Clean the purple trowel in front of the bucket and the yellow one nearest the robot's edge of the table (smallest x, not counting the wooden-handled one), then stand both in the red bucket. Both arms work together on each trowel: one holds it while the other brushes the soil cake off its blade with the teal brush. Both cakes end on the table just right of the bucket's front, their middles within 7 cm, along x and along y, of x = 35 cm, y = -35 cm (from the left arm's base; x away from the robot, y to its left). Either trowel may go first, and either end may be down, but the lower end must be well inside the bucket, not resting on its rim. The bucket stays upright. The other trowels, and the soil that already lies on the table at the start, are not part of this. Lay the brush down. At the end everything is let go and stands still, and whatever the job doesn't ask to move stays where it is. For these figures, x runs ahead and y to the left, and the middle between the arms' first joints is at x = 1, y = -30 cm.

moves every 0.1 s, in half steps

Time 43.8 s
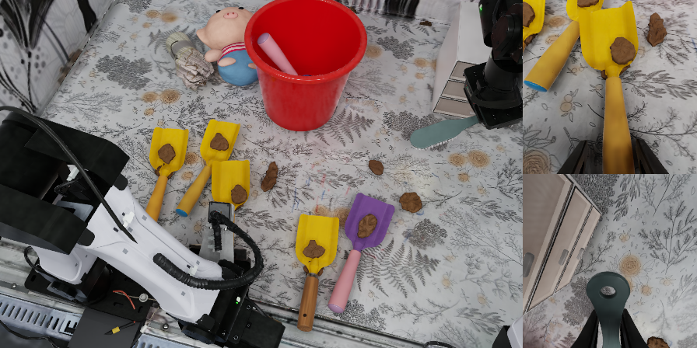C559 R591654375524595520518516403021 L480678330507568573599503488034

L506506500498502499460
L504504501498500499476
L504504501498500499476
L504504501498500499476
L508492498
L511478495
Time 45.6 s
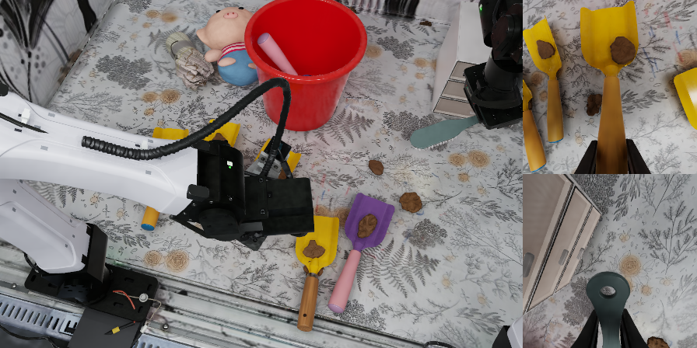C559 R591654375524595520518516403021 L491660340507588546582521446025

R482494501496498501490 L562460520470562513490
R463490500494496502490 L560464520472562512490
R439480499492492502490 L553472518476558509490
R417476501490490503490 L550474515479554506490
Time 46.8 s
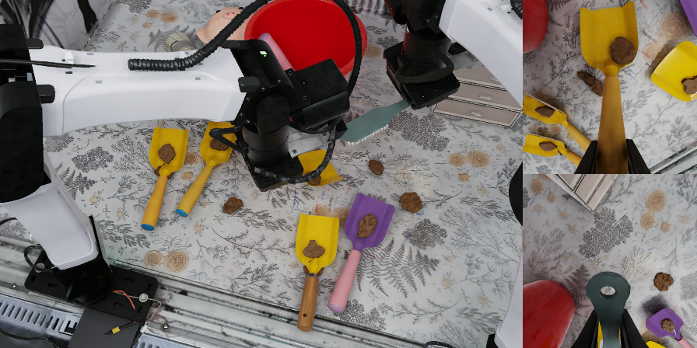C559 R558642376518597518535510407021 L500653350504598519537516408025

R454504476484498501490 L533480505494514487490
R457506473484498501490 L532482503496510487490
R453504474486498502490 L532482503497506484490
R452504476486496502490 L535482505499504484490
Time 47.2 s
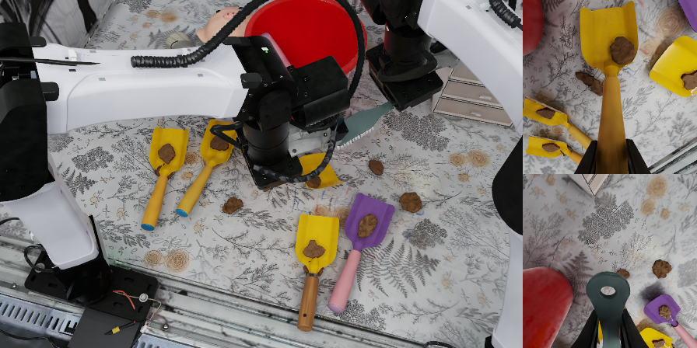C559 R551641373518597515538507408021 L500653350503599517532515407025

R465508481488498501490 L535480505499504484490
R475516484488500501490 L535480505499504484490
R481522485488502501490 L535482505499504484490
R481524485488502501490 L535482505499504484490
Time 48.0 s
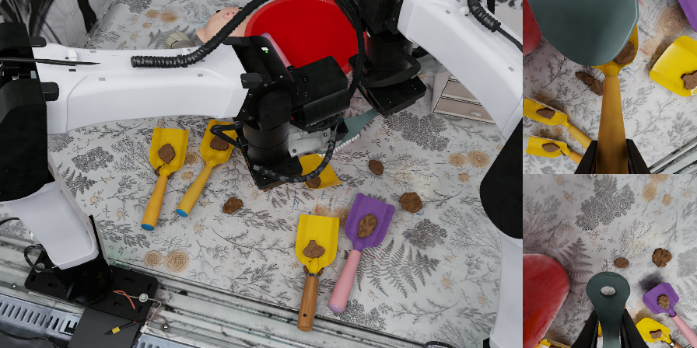C559 R545641371518598513540504409021 L500653350503599517532515407025

R489534491492502502490 L535480505499504484490
R490528493492502502490 L535480505499504484490
R490520493492502502490 L535480505499504484490
R490514495494502502490 L531484506499502484490
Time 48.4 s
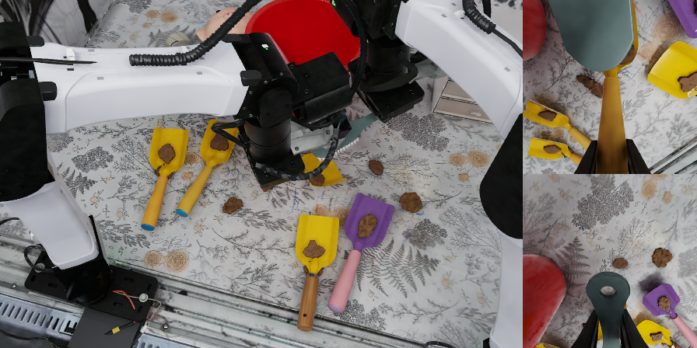C559 R545644371518598512540503408021 L502652351506598517532514406025

R490514495494502502490 L524490504499502488490
R490514495494500502490 L516494504500500492490
R490514495494500502490 L511494503500500494490
R490514495494500502490 L509494504
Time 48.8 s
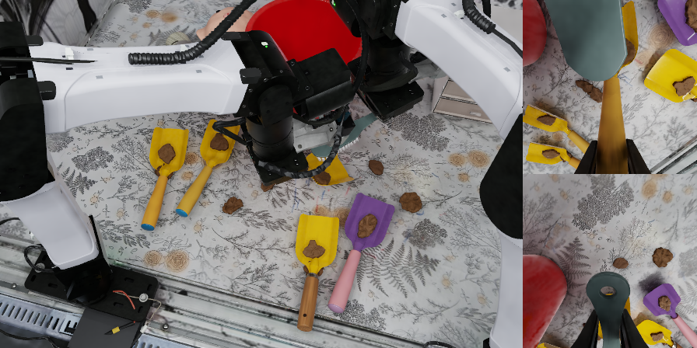C559 R545644371518598512540504408021 L503651351508598516532513406025

R490514495494500502490 L509496504
R490516493492500502490 L509496504
R492514494494500502490 L509496504
R494514493494502502490 L509496504
R494514495494502500490 L507496504
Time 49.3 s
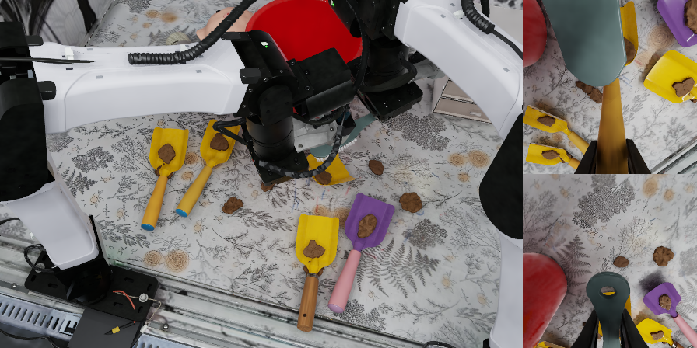C559 R545644371518598512540504408021 L504651351509598516532513406025

R496514495494502500490 L507496504
R494514495494500500490 L505496503
R496514495494500500490 L505496503
R496514495494500500490 L505496503
R496514495494500500490 L505496503
R496514495494500500490 L505496503
R496514495494500500490 L505496503
R496512495 L505496503
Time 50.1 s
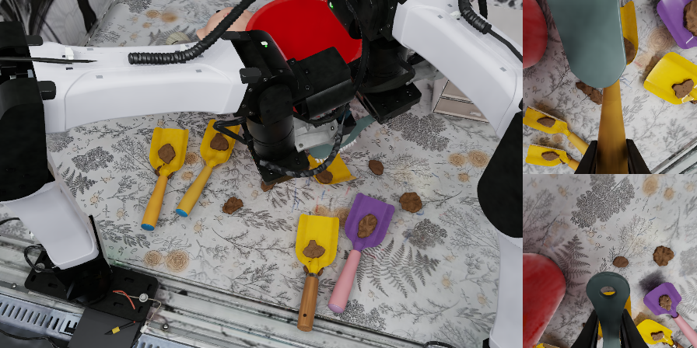C559 R545645371518598511540503408021 L504651351509598516532512406025

R496506495 L504496501
R498502494 L502496501
R499498496
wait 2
R504506493498506501490 L500498500
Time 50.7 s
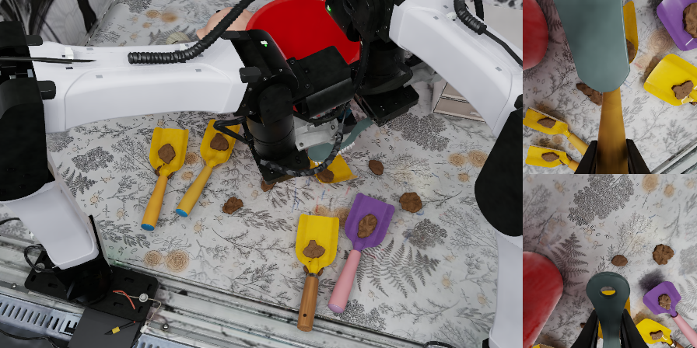C559 R544646370518598509540501408021 L504651351510598516532512406025

R505514490496508499490 L500500500
R506524486493510498490
R506530484493512498490
R501532487496508499490
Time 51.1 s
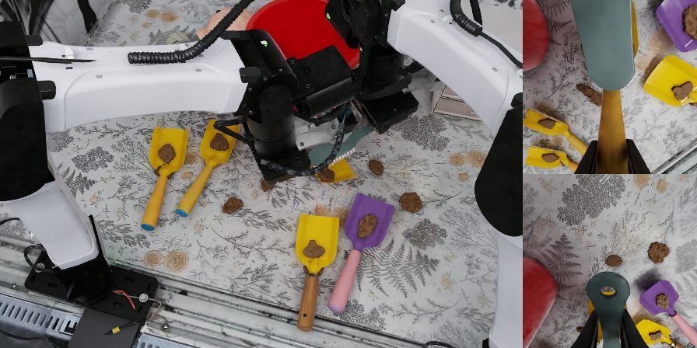C559 R545648368519598506537499407021 L505651351510598517532512406025

R495530491
R498524501503502497490
R502520508506502492490
R509520510510500483490
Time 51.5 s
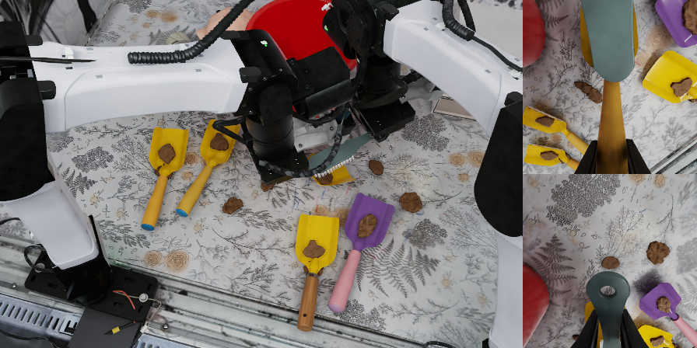C559 R545652367520598504534497406021 L504651350509598515532511406025

R516524512514500475490 L505498503
R529524514511500474490 L506498505
R539520520511500474490 L507498504
R545516525510500483490 L506498505
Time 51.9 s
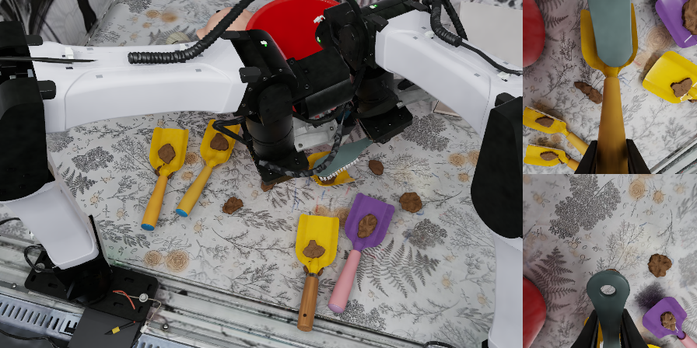C559 R548655368530595509535498406021 L504651351509598515532511406025

R551518525507500488490 L505498503
R553522526504500491490 L505498503
R558522527504500491490 L503498503
R558522529504498491490
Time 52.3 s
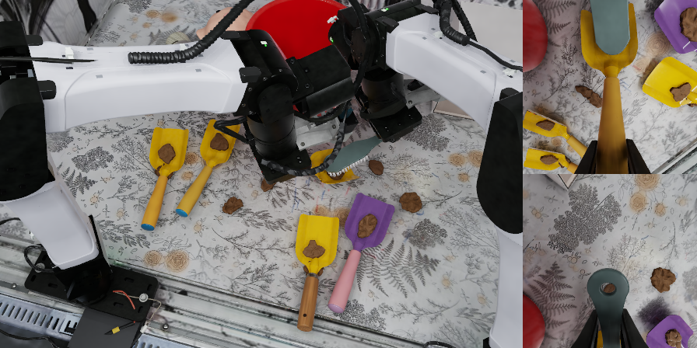C559 R553658371532594509533498406021 L505651351512598516532512406025

R556524528504498491490 L495500497
R556518530502496491490 L493500498
R557514531502496491490 L493500498
R559494533502496493490 L491500496
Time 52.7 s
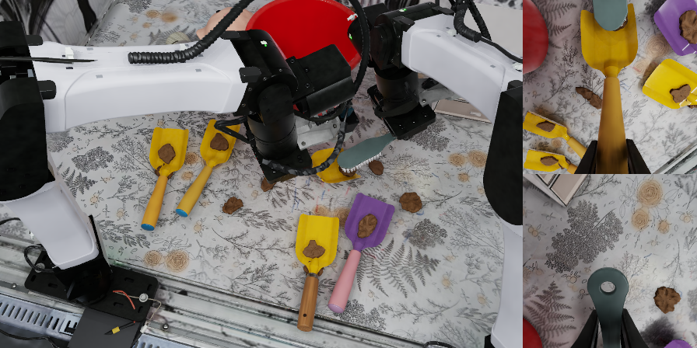C559 R560661374532594509533497406021 L506651351512598516532512406025

R560472535503496495490 L491500496
R562462541503496495490 L491500496
R558462542503494497490 L491500496
R554476530501494496490 L489500497
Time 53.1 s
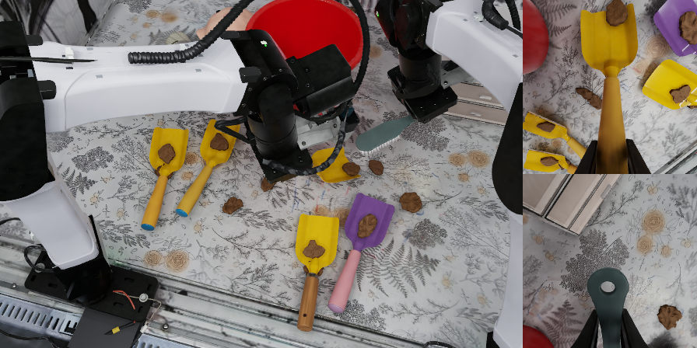C559 R568657380532594511532500405021 L506651351512598516532512406025

R547486520497494497490 L489500497
R538488516497494497490 L491500496
R530486518499494498490 L489500497
R525488516 L491500496
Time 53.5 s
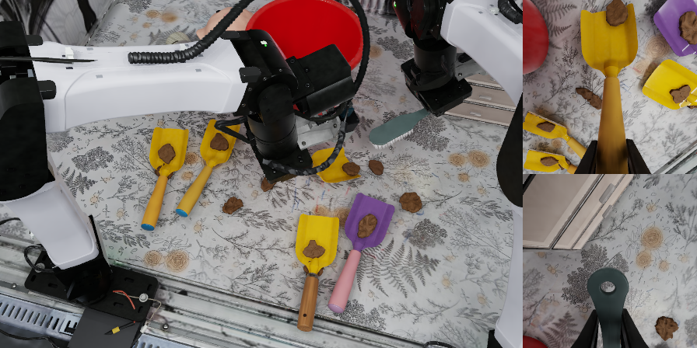C559 R573656382532594510533499406021 L506651351512598516532512406025

R523488514 L489500497
R523490514 L491500496
R523490514 L489500497
R521490515 L489500497
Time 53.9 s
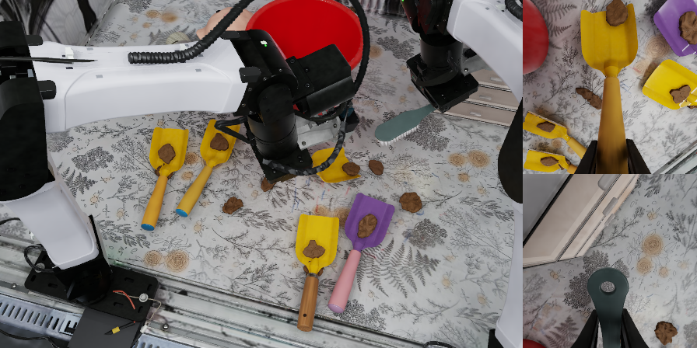C559 R576655384532594510534498406021 L506651351512598516532512406025

R516490512 L489500497
R513492509 L491500496
R509494504 L489500497
R507494504 L491500496
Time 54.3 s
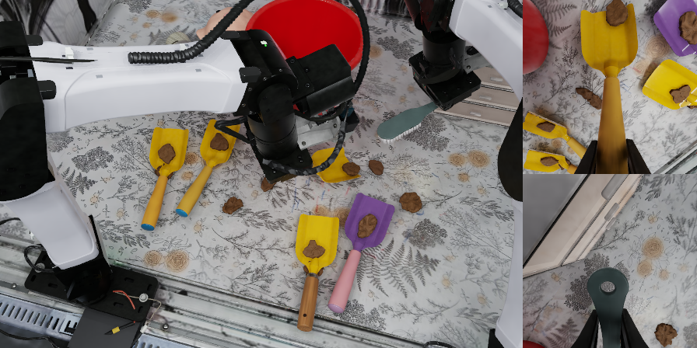C559 R576655384532594510535498406021 L506651351512598516532512406025

R507494504 L491500496
R507494504 L491500496
R508494506 L491500496
R508494506 L491500496
R508494506 L491500496
R507494504 L491500496
R507496504 L493500498
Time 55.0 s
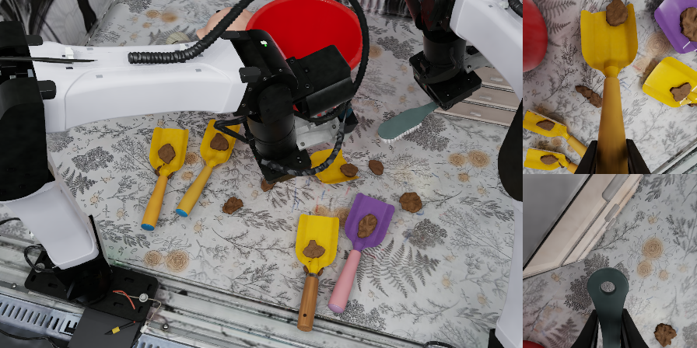C559 R576654385532594510535498406021 L505651351511598516532512406025

R507496504 L496500499
R507496504
R507496504
R507496504
R506496505
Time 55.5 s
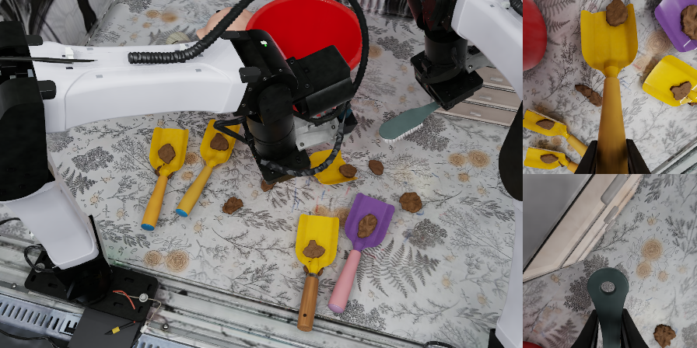C559 R577654385532594510535498406021 L505651351511598516532511406025

R503496503
R501496504
R501496504
R501496504
R501496504
R501496504
R501496504
R501496504
R501496504
R475488493508500498490
R450480479513500494490 L501500502
R436472460512502492490
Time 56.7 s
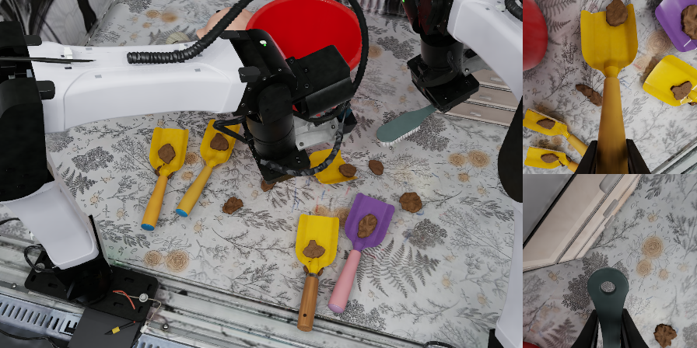C559 R574656383533594510536497407021 L505651351511598516532512406025

R426456446514504492490
R440446451517506493490
R446456451510510499490
R444472450506510505490
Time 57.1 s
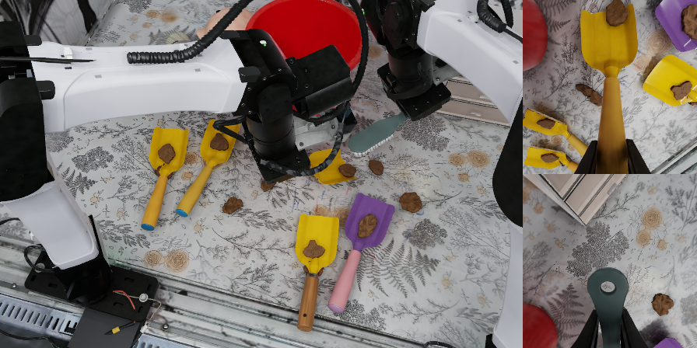C559 R561651377533593515537502407021 L505651351511598516532512406025

R452486458502510506490
R447494455498508507490
R445496455496506509490
R458510469501506510490
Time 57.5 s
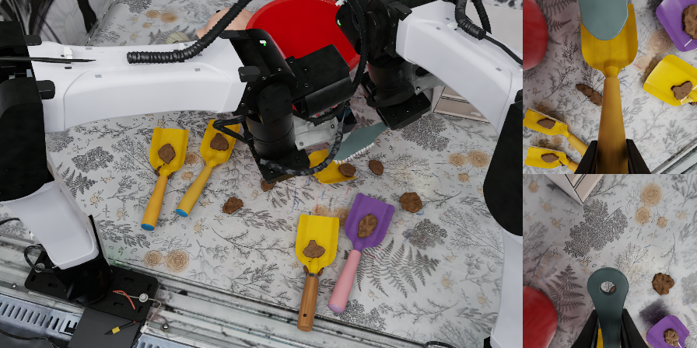C559 R553652373531594514536502407021 L505651351511598516532512406025

R470522482505506509490
R485526490506506507490
R486520496507504504490
R487514498507504504490
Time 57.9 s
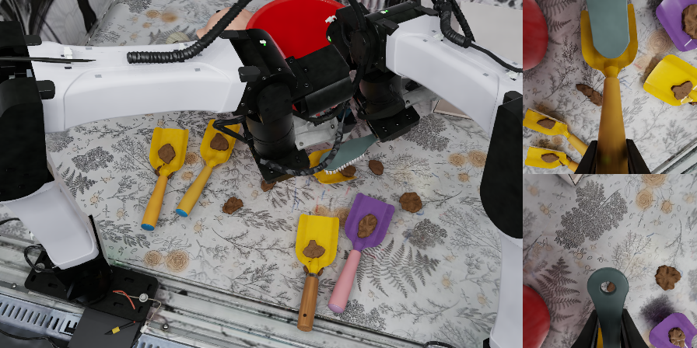C559 R551657371530595513535502406021 L505651351511598516532512406025

R486514494507504504490
R502508499509504495490
R520504505511504487490
R536502510510502485490 L507498502
